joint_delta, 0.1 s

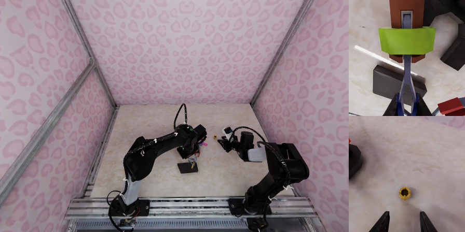R joints -4 96 28 32 -33 -22, 372 -235 47, 70 50 -50, 58 -81 0, 38. L joints -52 113 92 -65 -3 -82, 247 0 86, 7 -2 -100, 50 -86 5, 22. Camera -133 67 872, 66 0 -75, -1 -100 -1

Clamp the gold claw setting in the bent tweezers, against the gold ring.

R525547525529519515499 L500500500500500500495
